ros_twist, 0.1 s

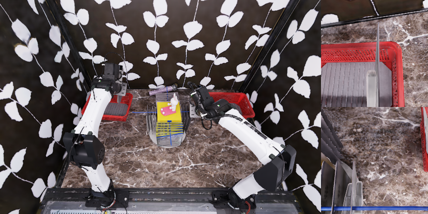R 368 -133 246, 66 -1 -75, 2 -100 3, 19. L 481 282 278, 69 9 -72, -6 -98 -18, 3. Camera -129 55 874, 63 0 -78, 1 -100 1

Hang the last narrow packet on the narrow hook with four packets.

right_twist: {linear: {x: 0.039, y: -0.038, z: 0.001}, angular: {x: -0.05, y: 0.00, z: -0.04}}
right_gripper: {position: 0.020}
left_twist: {linear: {x: -0.046, y: 0.004, z: 0.058}, angular: {x: -0.12, y: -0.03, z: 0.01}}
left_gripper: {position: 0.000}
